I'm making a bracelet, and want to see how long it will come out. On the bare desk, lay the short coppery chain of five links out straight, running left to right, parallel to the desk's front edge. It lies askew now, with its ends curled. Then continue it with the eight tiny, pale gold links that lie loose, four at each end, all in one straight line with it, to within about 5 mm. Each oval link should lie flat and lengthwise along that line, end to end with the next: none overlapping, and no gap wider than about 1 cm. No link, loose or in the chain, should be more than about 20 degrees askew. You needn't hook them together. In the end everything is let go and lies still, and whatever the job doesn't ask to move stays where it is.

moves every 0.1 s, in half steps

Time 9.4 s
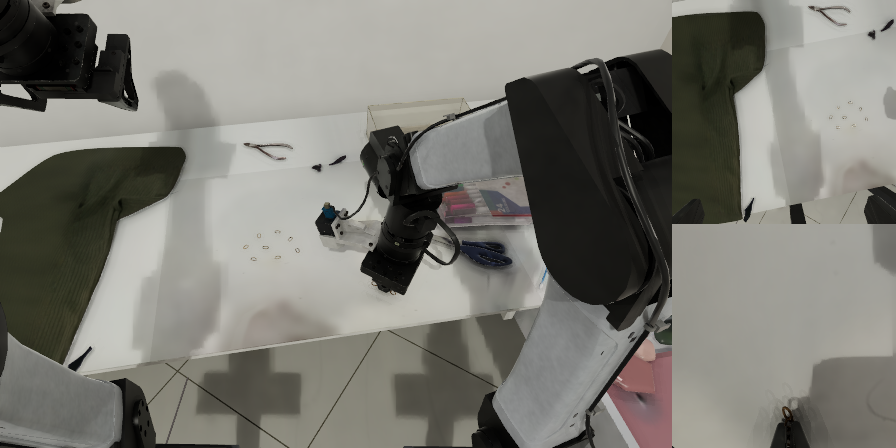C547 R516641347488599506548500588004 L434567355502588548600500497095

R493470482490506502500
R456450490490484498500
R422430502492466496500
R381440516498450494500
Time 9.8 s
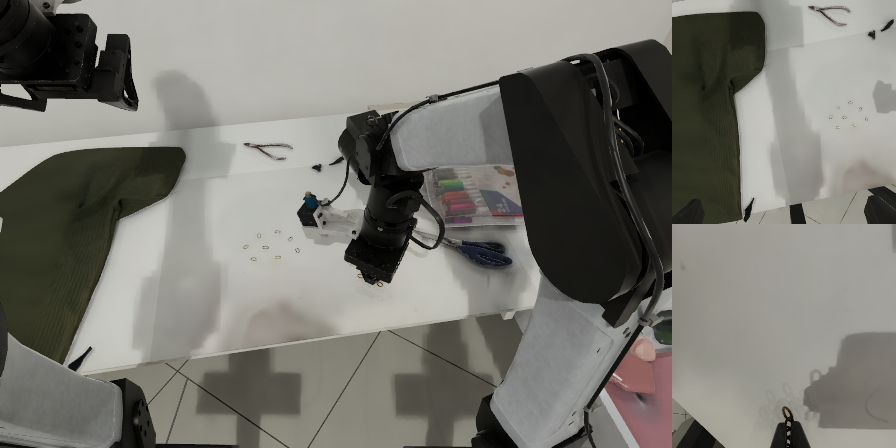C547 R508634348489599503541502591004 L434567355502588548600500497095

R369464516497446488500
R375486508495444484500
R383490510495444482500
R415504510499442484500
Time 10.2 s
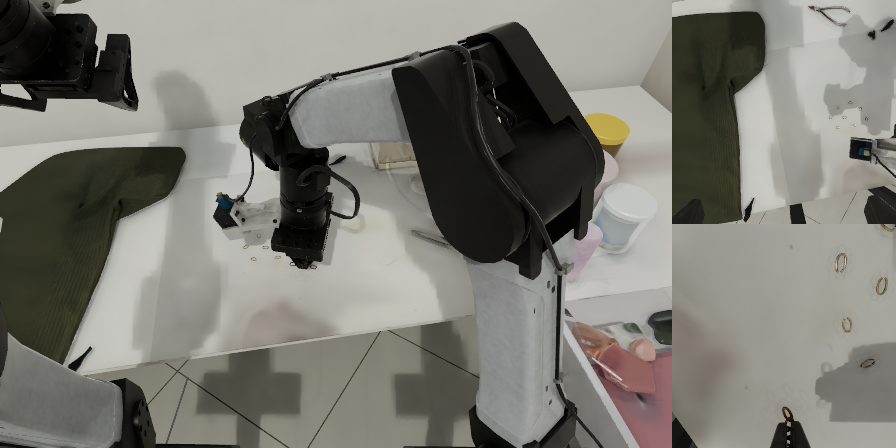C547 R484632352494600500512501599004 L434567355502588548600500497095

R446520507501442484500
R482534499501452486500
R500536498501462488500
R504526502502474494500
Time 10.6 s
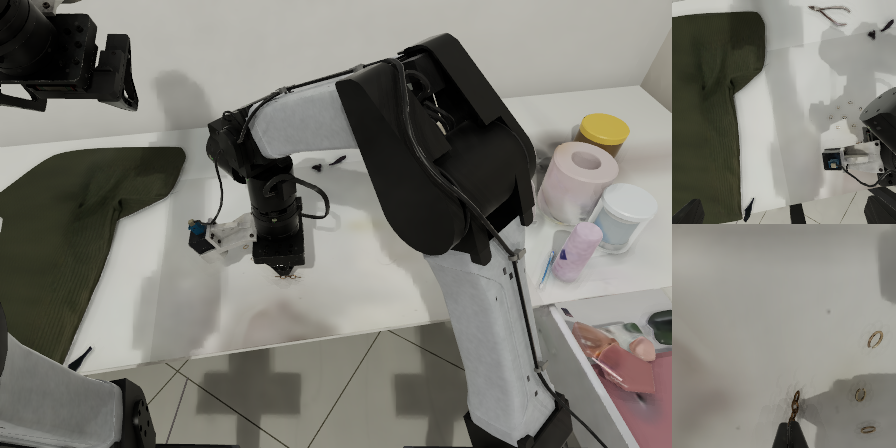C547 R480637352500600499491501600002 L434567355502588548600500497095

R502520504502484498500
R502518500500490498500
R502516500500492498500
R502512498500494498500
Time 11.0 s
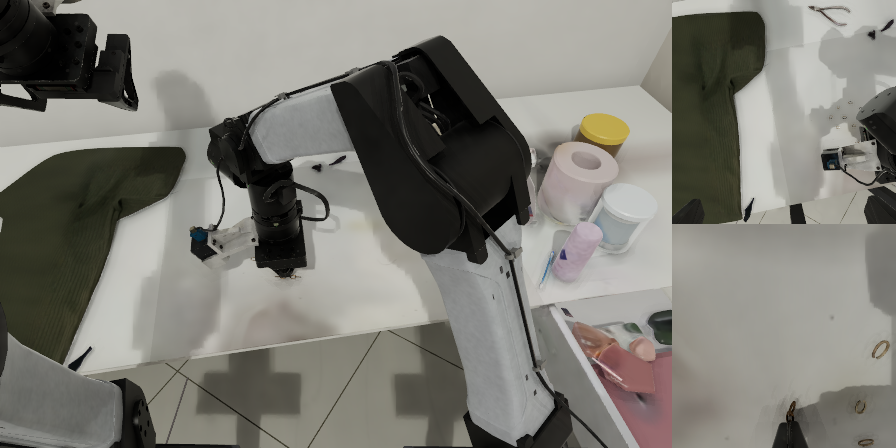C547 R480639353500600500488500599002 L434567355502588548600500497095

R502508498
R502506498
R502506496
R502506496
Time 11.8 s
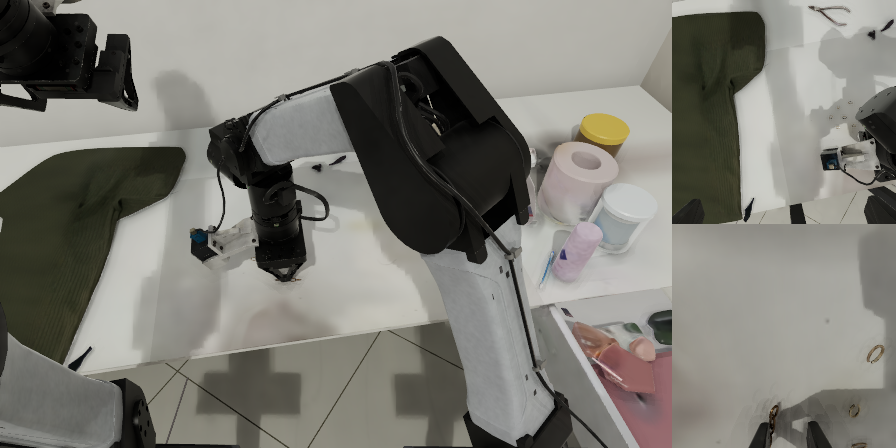C547 R479639354500600502485498599023 L434567355502588548600500497095

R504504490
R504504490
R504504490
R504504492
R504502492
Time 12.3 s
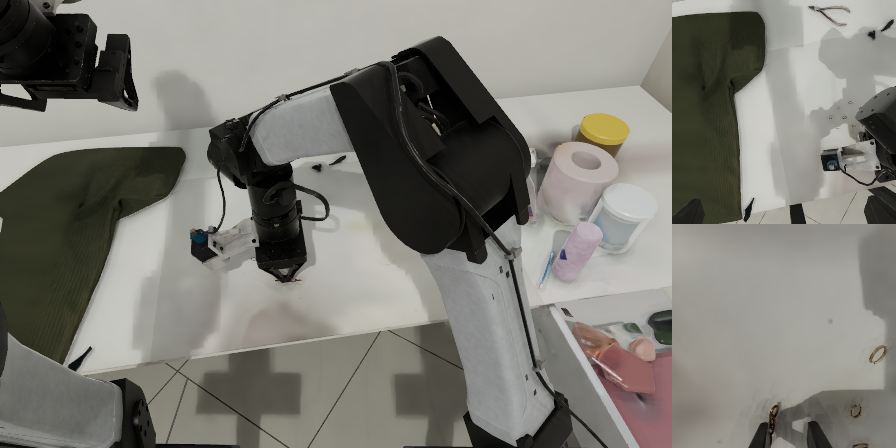C547 R480639353500600501485499599023 L434567355502588548600500497095

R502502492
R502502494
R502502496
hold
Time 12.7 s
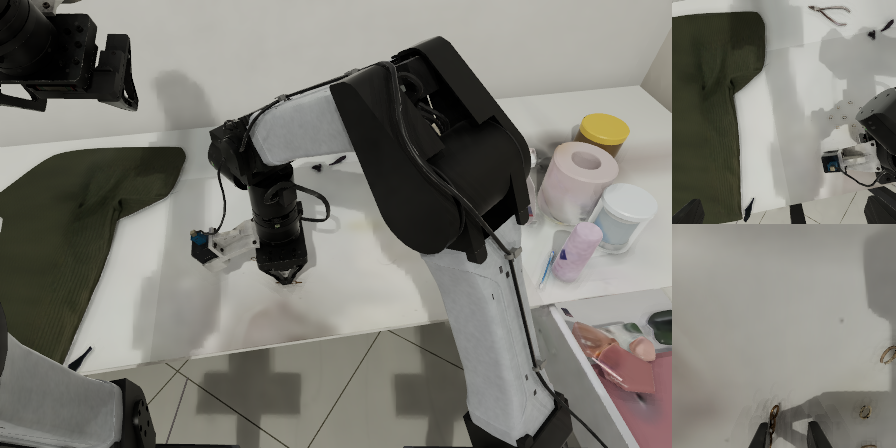C547 R480640352500600500485500599023 L434567355502588548600500497095

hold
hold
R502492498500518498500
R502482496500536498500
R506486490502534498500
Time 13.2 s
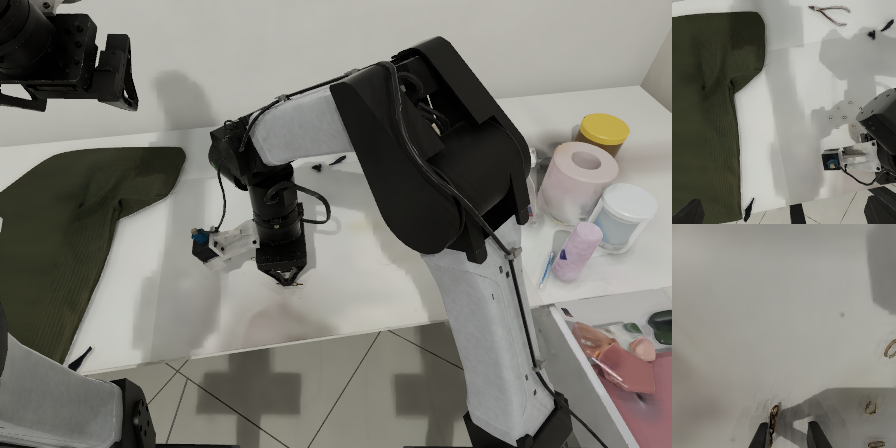C547 R481640351502600498492502600023 L434567355502588548600500497095

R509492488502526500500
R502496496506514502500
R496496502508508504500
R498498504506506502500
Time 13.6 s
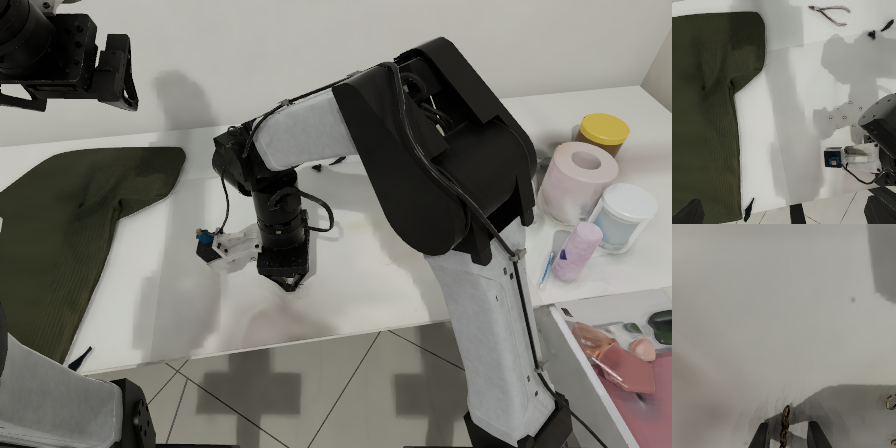C547 R482641350502600498499502600023 L434567355502588548600500497095

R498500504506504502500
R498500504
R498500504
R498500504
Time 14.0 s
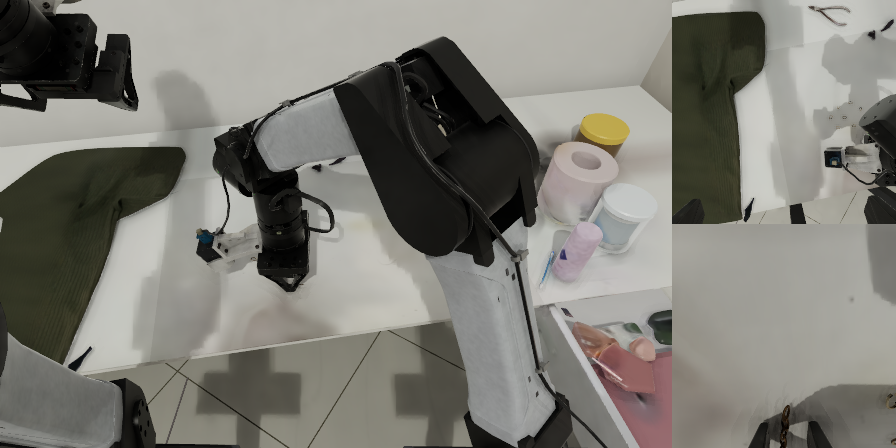C547 R482641350501600498499502600023 L434567355502588548600500497095

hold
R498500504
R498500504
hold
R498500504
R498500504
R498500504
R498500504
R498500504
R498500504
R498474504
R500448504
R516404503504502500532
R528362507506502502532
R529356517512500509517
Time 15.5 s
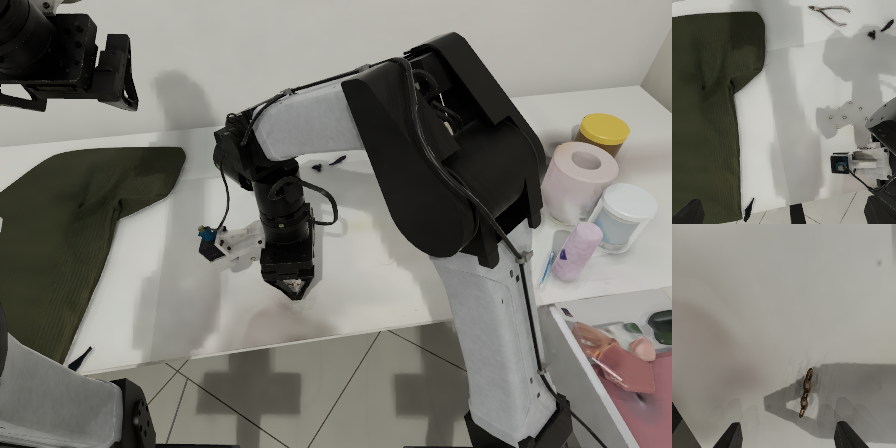C547 R485634347505600494500506600054 L434567355502588548600500497095

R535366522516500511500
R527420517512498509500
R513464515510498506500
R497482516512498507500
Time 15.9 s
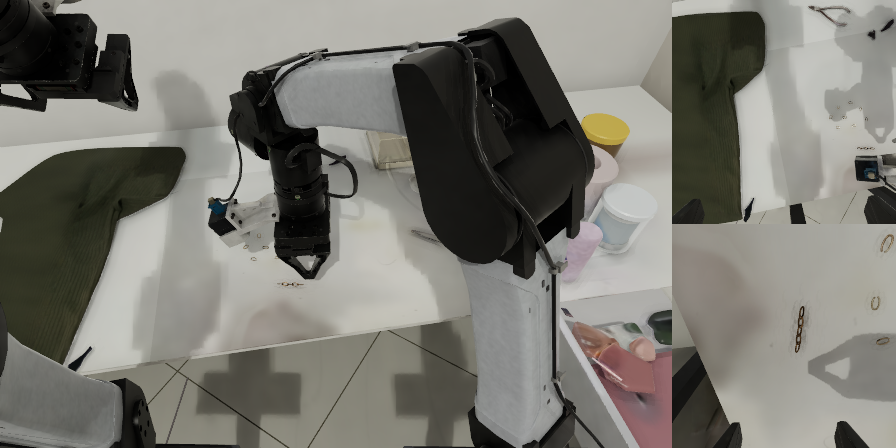C547 R490626347505600494500506600054 L434567355502588548600500497095

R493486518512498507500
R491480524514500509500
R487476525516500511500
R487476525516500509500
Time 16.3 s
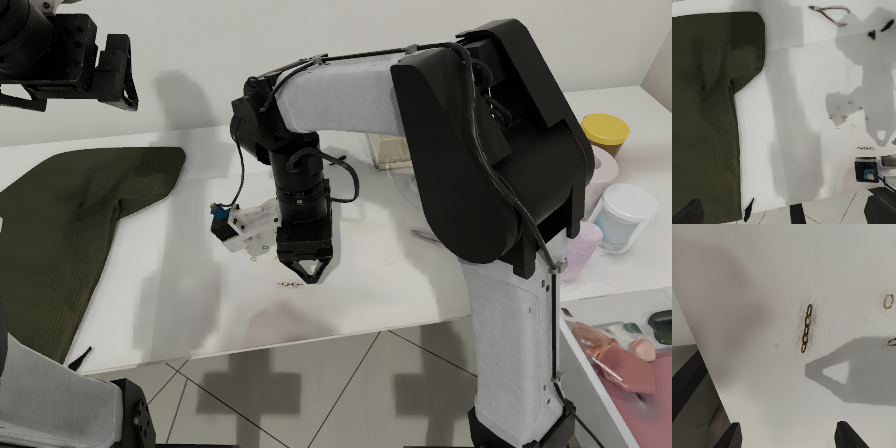C547 R491627347505600493499507600054 L434567355502588548600500497095

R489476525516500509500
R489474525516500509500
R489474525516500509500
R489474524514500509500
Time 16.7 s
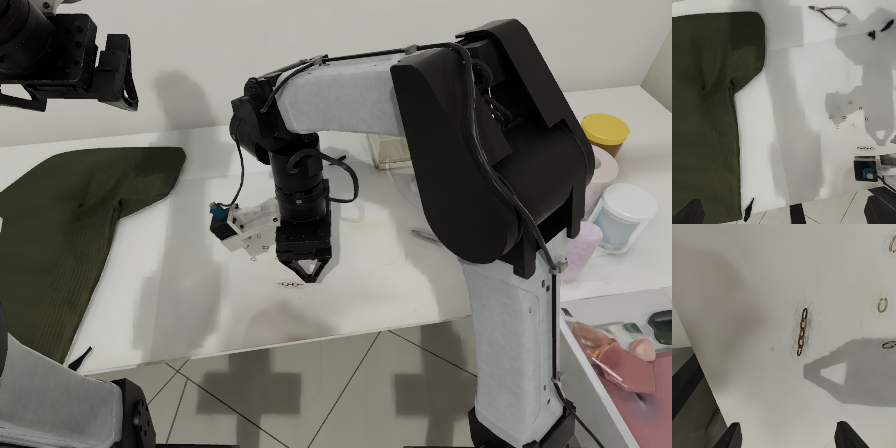C547 R490627348504600495499505600054 L434567355502588548600500497095

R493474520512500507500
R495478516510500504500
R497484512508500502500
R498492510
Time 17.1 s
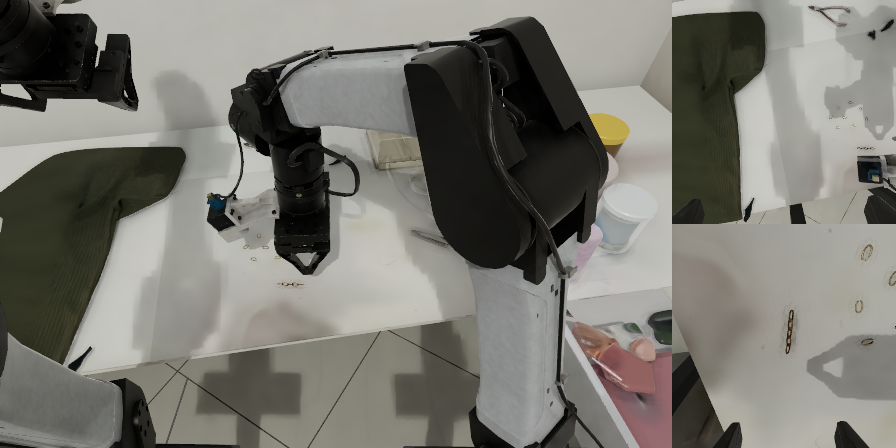C547 R489624349501600499499501600054 L434567355502588548600500497095

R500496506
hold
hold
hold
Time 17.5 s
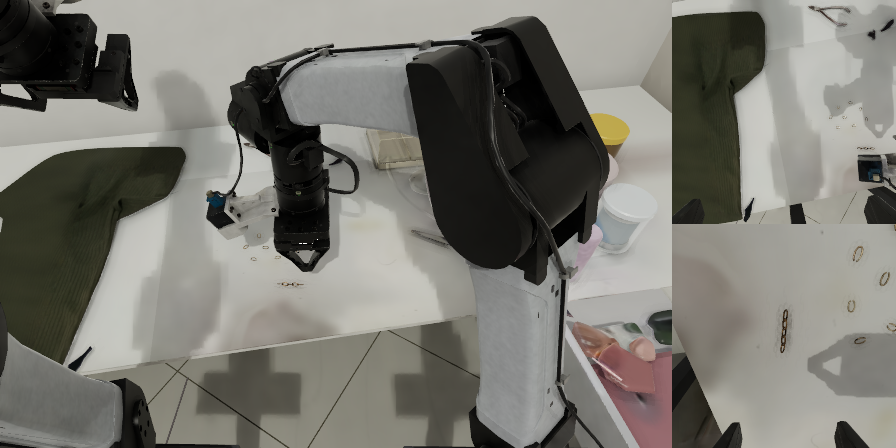C547 R489623350501600500499500600054 L434567355502588548600500497095

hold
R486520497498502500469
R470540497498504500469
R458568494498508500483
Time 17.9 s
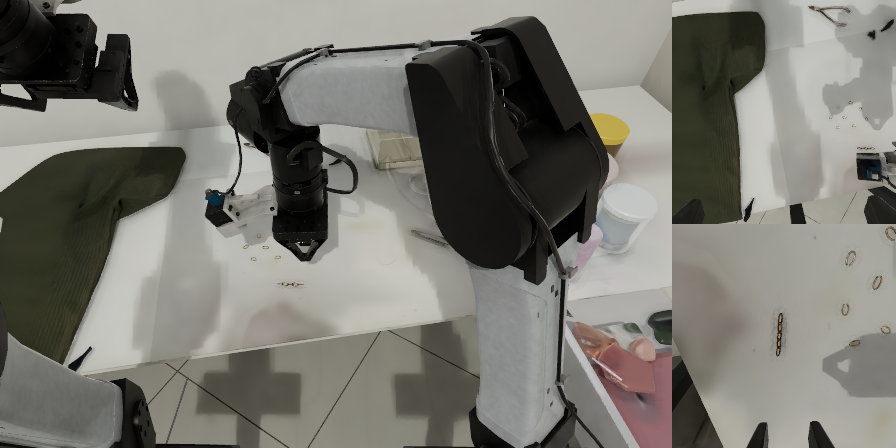C547 R487624351500600502499498600025 L434567355502588548600500497095

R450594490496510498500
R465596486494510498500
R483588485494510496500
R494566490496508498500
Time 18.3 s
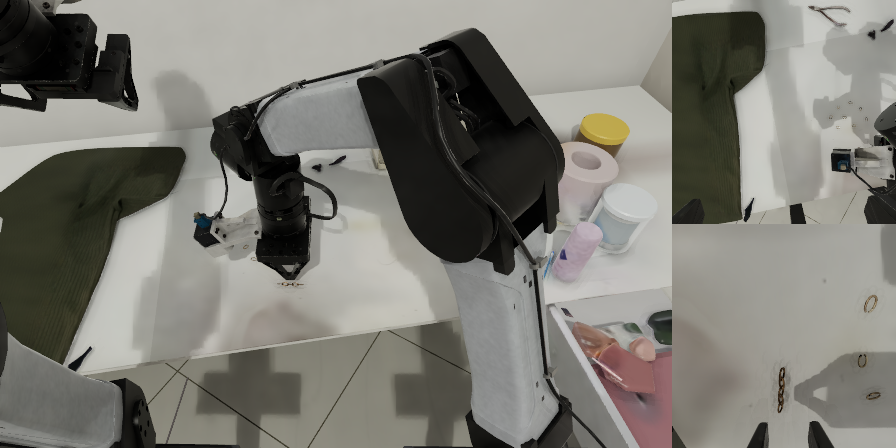C547 R482634351500600501502499600024 L434567355502588548600500497095

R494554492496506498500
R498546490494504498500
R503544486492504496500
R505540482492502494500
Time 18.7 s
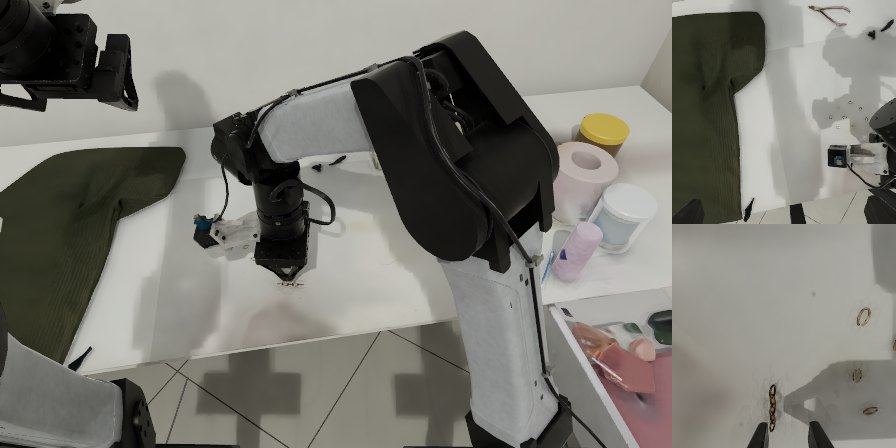C547 R481636352498600503503497600024 L434567355502588548600500497095

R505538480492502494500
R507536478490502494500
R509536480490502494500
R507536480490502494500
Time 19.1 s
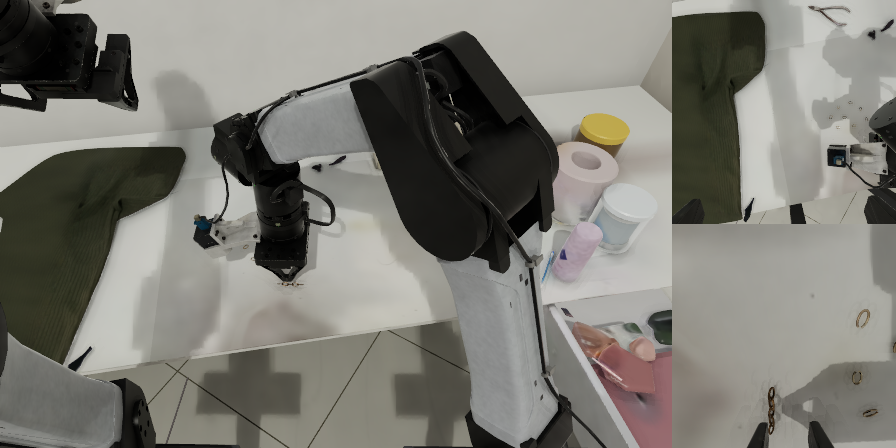C547 R481637352498600503503497600024 L434567355502588548600500497095

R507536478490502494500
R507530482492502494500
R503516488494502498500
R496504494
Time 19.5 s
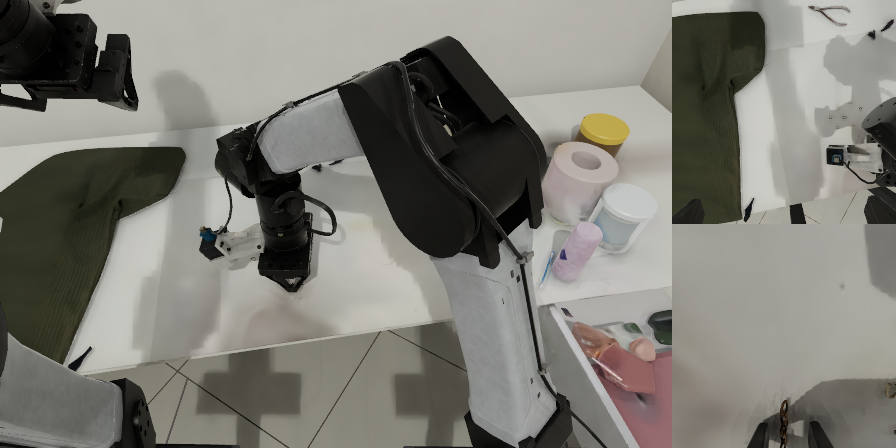C547 R483641350501600500505500600024 L434567355502588548600500497095

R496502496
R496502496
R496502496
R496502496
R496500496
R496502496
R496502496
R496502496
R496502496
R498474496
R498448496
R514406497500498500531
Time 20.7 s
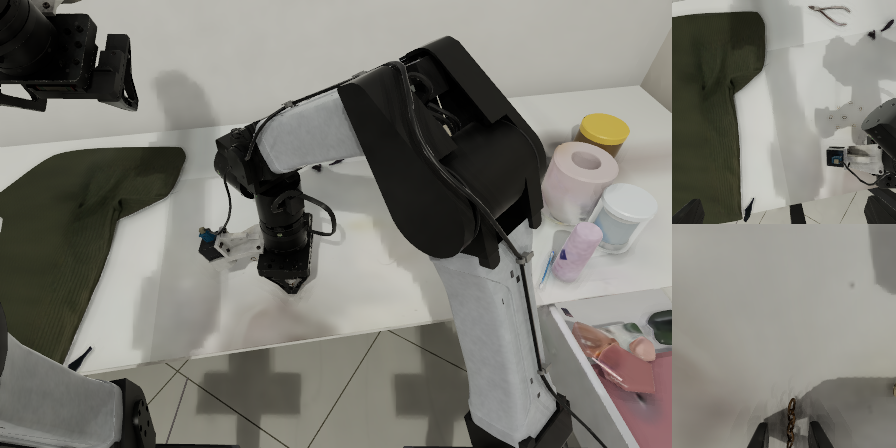C547 R483640349502600498505502600031 L434567355502588548600500497095

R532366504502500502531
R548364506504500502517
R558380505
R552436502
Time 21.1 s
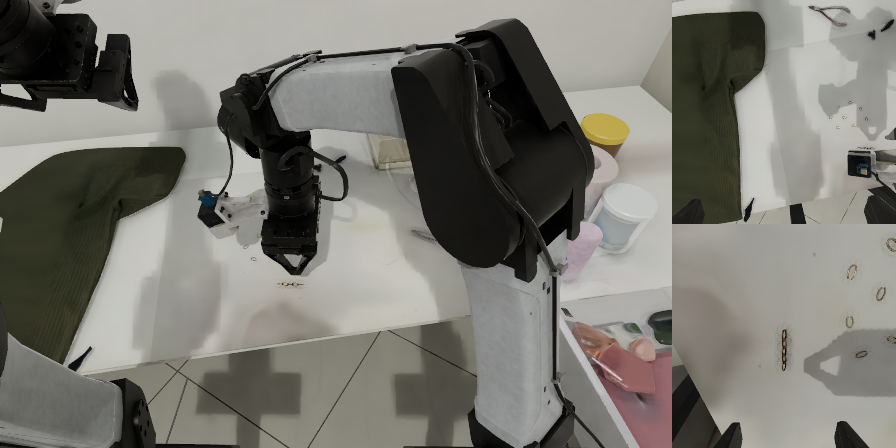C547 R486624350500600499506501600054 L434567355502588548600500497095

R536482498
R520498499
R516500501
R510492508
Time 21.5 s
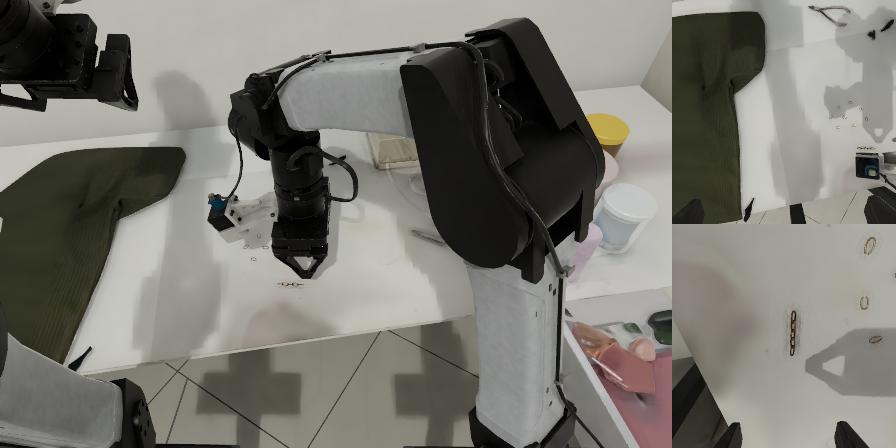C547 R489625348502600497505503600054 L434567355502588548600500497095

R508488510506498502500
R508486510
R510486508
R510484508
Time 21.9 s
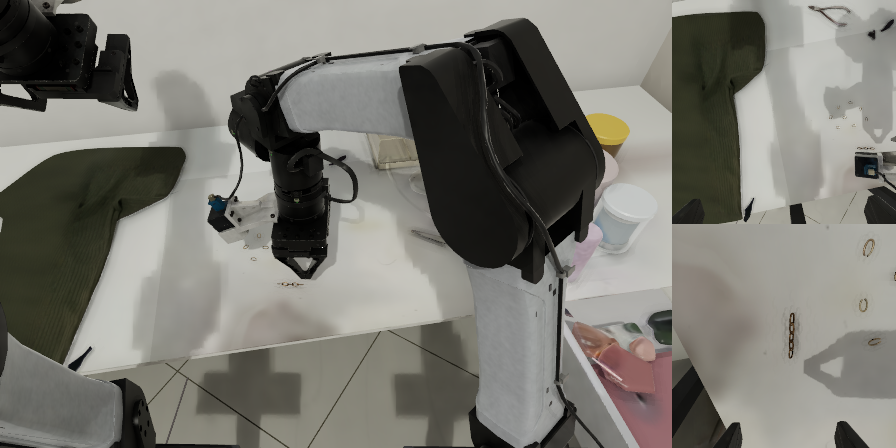C547 R489626348501600498505502600054 L434567355502588548600500497095

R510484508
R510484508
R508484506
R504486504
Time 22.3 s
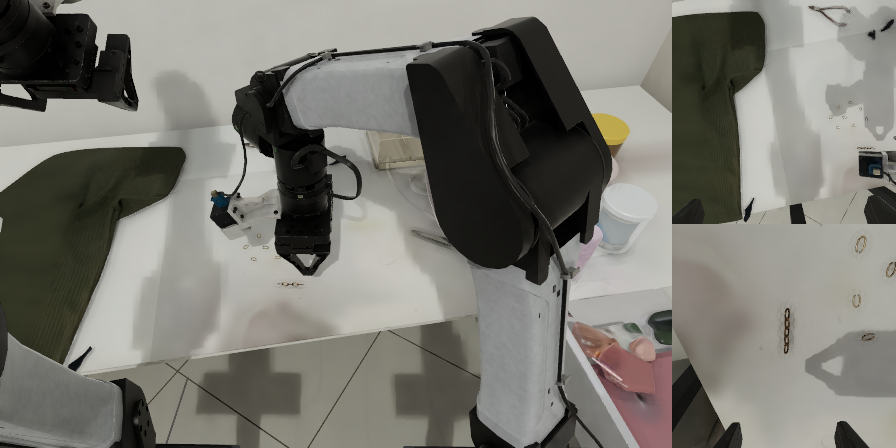C547 R490624349500600499504501600054 L434567355502588548600500497095

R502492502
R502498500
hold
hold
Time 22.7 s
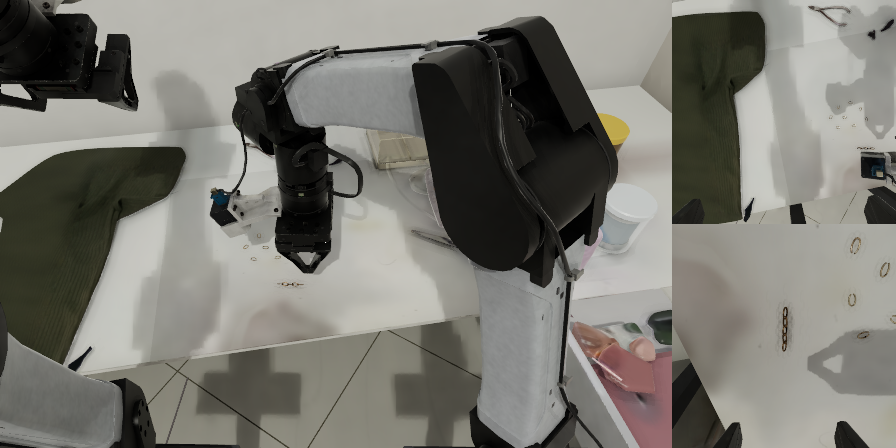C547 R490624350500600500504500600054 L434567355502588548600500497094

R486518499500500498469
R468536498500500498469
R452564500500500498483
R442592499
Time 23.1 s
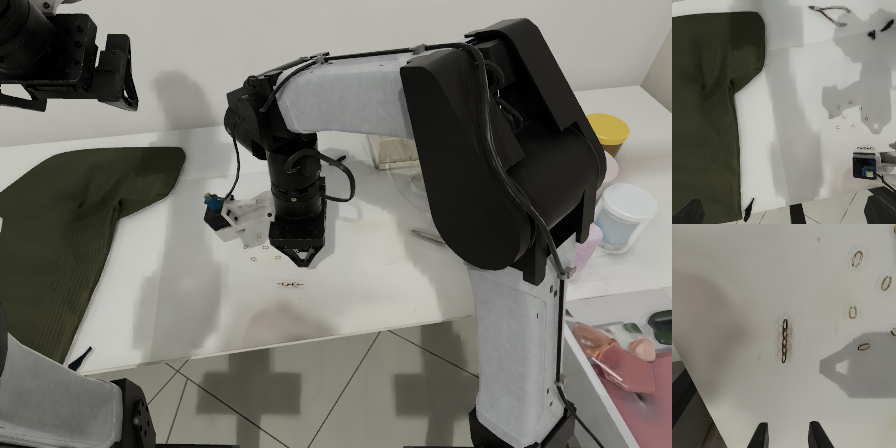C547 R486627349501600500503500600024 L434567355502588548600500497094

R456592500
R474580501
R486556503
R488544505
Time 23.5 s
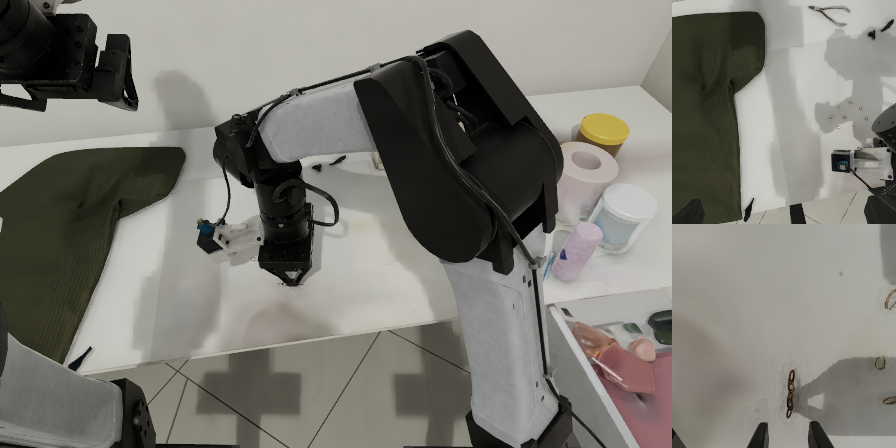C547 R483636349501600500503500600024 L434567355502588548600500497094

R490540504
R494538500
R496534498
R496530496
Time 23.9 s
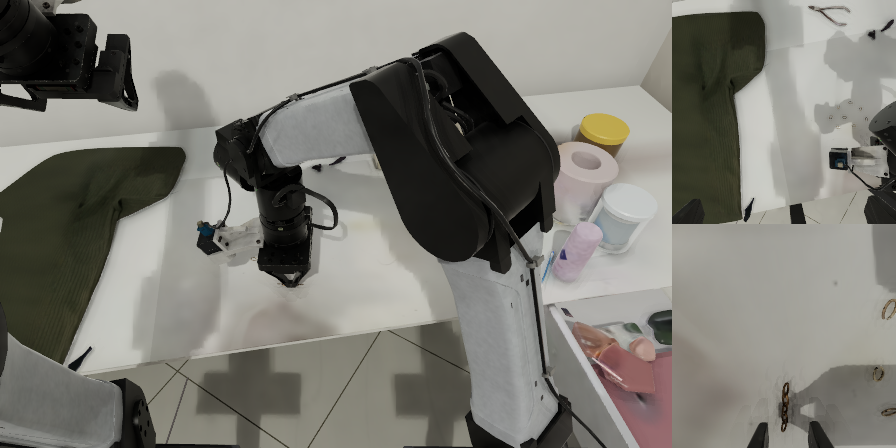C547 R482637350500600501503499600024 L434567355502588548600500497094

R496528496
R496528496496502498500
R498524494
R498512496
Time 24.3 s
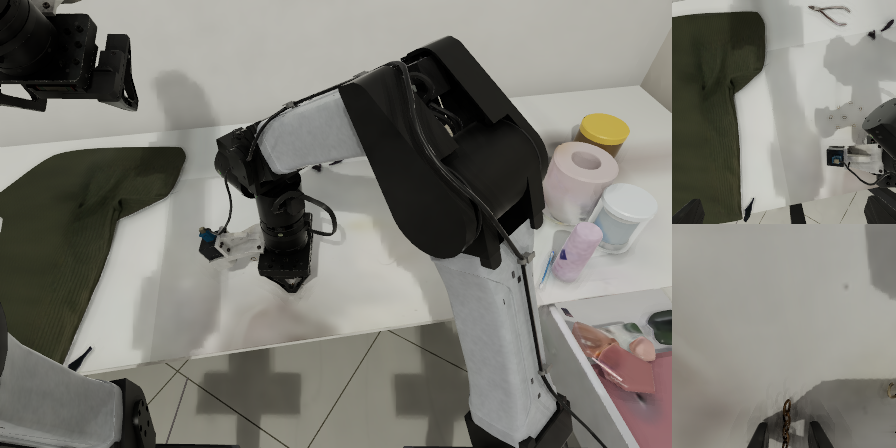C547 R483641350501600500504500600024 L434567355502588548600500497094

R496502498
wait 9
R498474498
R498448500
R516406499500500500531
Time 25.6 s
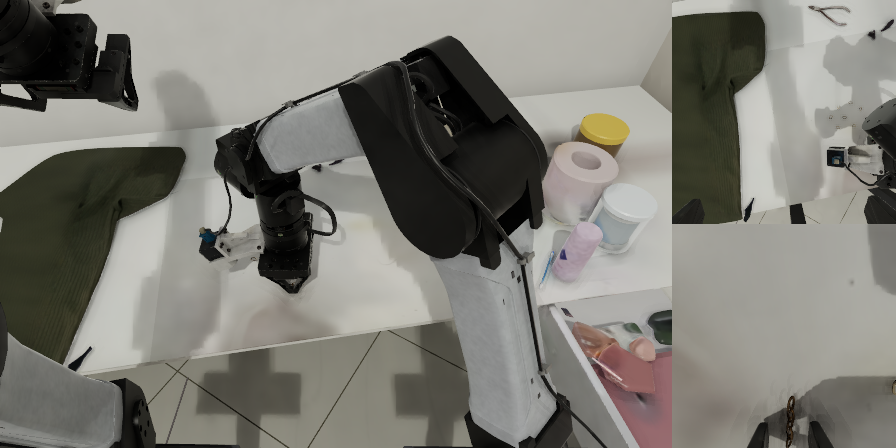C547 R483639349502600499504501600031 L434567355502588548600500497094

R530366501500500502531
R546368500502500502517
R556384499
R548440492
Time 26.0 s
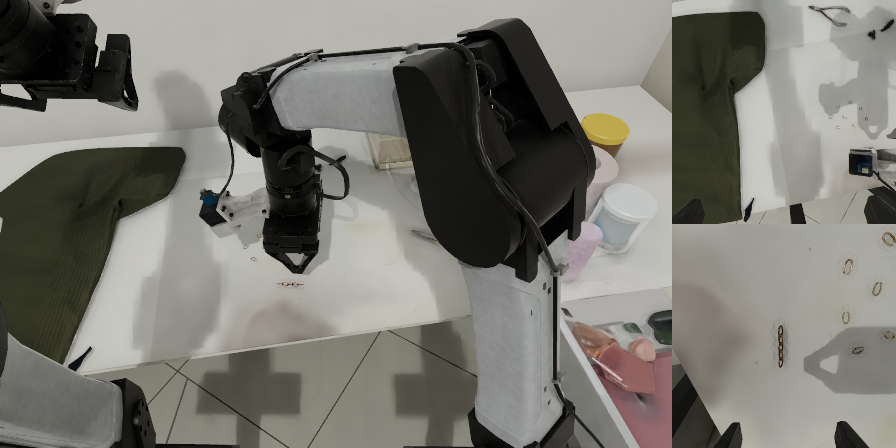C547 R487624350501600500506500600054 L434567355502588548600500497094

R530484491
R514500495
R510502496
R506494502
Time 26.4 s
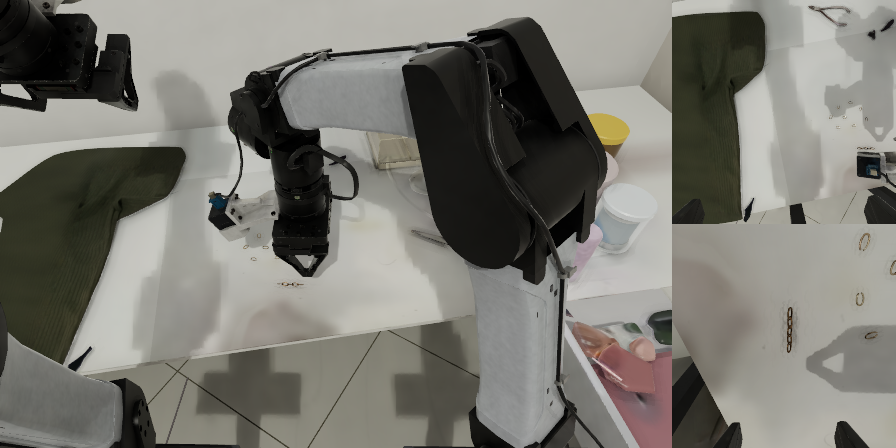C547 R489625349502600498506502600054 L434567355502588548600500497094

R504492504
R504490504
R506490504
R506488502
